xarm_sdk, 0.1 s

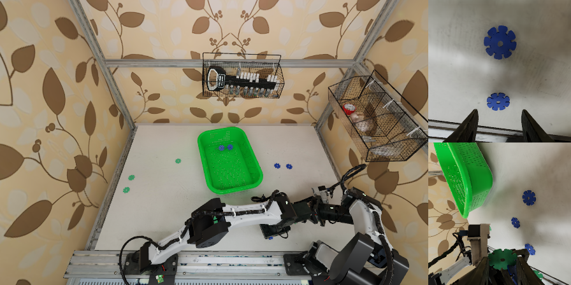R 177 -265 126, 37 72 -59, -34 -48 -81, 31. L 115 -165 39, 3 -6 -100, 27 -96 6, 50. Camera -114 63 882, 64 0 -77, 0 -100 0
right.set_servo_cartesian([176.7, -264.9, 126.5, -126.0, 3.8, -30.1])
right.set_gripper_position(280)
left.set_servo_cartesian([114.9, -165.3, 38.6, 176.5, -0.6, 15.4])
left.set_gripper_position(448)

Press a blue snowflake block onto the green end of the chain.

right.set_servo_cartesian([176.7, -264.8, 126.3, -126.0, 3.8, -30.1])
right.set_gripper_position(182)
left.set_servo_cartesian([107.3, -162.0, 25.9, 179.8, 0.0, 15.5])
